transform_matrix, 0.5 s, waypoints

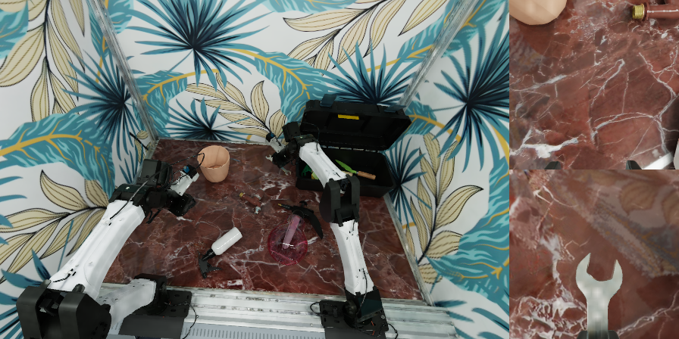R 559 -59 82, 37 36 -85, 70 -71 1, 13. L 275 244 173, 48 -29 -83, -51 -86 1, 42. Camera -101 20 817, 64 1 -77, 6 -100 3
right matrix: 0.604 0.703 0.375 0.559 0.604 -0.711 0.360 -0.059 0.519 0.009 -0.854 0.082; gripper: 0.013
left matrix: 0.715 -0.507 0.481 0.275 -0.417 -0.862 -0.289 0.244 0.561 0.006 -0.828 0.173; gripper: 0.042

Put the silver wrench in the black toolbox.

right matrix: 0.529 0.710 0.464 0.570 0.580 -0.702 0.413 -0.052 0.619 0.051 -0.784 0.128; gripper: 0.000
left matrix: 0.716 -0.508 0.479 0.275 -0.417 -0.861 -0.290 0.244 0.560 0.008 -0.828 0.172
